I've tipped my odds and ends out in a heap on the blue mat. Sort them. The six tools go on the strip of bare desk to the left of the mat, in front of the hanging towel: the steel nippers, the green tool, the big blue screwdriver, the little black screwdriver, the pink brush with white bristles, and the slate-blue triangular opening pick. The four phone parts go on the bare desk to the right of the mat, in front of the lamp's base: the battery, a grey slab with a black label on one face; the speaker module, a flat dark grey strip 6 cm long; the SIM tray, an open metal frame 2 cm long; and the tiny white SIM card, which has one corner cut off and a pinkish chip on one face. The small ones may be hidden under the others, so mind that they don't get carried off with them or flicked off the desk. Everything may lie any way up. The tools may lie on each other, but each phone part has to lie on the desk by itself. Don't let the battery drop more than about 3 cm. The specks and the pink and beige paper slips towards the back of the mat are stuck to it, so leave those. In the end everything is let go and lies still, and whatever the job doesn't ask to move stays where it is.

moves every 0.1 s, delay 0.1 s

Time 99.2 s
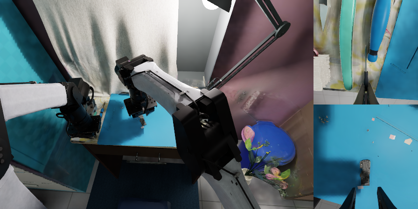C553 R482631332496600508593501537035 L435640314500600498600500506005

R498507499 L500495502
R498508499 L500496502
R498508499 L500498501
R498508499 L500498501
R497513499 L500501501500500500514
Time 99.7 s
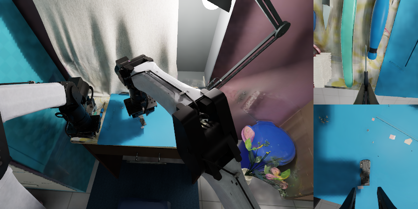C553 R482631332496600508593501537035 L435639314500600499600500506005

R497518499499500498500 L500504500499500500507
R497524499 L500504500
R496527498 L500503500
R496525499 L500503500
R496521500 L500503500
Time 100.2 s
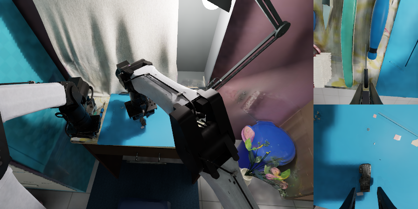C553 R482636332497600506593501537035 L435639314500600499600500506013

R495517500 L500504500
R496515500 L500504500
R496512499500500499495 L500503500
R496510499500500499495 L500503500
R497509498500500498490 L500503500
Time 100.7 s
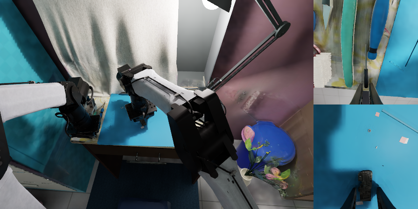C553 R481639332496600506593501537032 L435639314500600499600500506013

R497508498500500499490 L500503500
R496508498500500499490 L500503500
R497508498500500499490 L500503500
R497508498500500499490 L500503500
R497508498500500499490 L500503500
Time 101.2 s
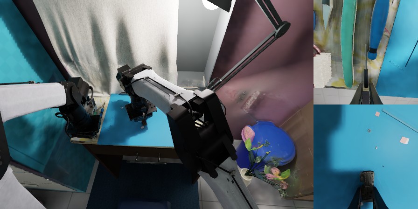C553 R481639332497600507593501537019 L435639314500600499600500506012

R497508498500500499495 L500502501
R497508498499500499495
R497508497499500499495
R497507497499500499505
R497507498
R497507498
R497507497
R497507497
R497507498
R497508498
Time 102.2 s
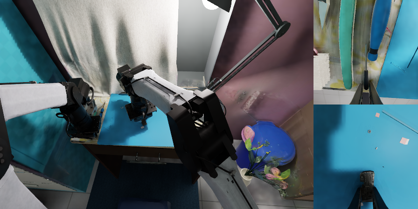C553 R481639332497600507593501537019 L435640314500600498600500506012

R497507498
R497507497
R497507497
R497508497
R497508497
R497501498 L500494500
R497494498500500499500 L500488500
R497483498501500500500 L500473500
R498471498 L500460498
R500464498503500501500 L497452499
R502458498504501502500 L494450500
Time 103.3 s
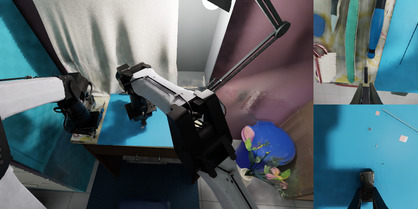C553 R481637332497600506593501537019 L435634316500600498600500506012

R511460494504502502500 L486455504
R518459491504503502500 L480460507499500500500
R531466489503506501500 L478466508
R537474491504507502500 L480475507496501500500
R552482490504510501500 L487486500494502499500
